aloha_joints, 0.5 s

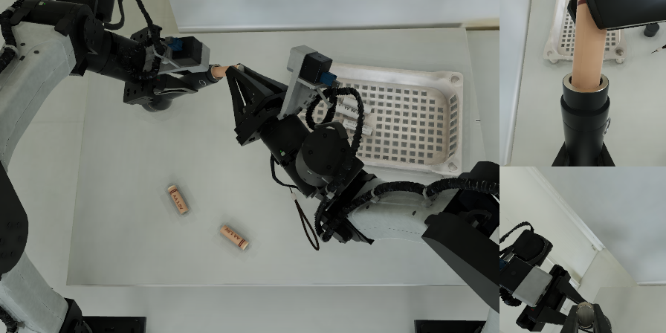R joints 51 110 45 71 14 40, 351 56 197, 79 60 11, 51 -56 -65, 13. L joints -9 107 85 -53 43 82, 372 131 137, 6 -71 -70, -99 6 -15, 21. Camera 1 4 853, 31 5 -95, 1 -100 -5
[-0.165, 1.874, 1.479, -0.932, 0.757, 1.434, 0.22, 0.886, 1.914, 0.793, 1.237, 0.239, 0.694, 0.14]

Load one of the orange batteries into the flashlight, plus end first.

[-0.161, 1.875, 1.488, -0.943, 0.777, 1.444, 0.00, 0.907, 1.763, 0.936, 0.667, 0.266, 0.570, 0.00]
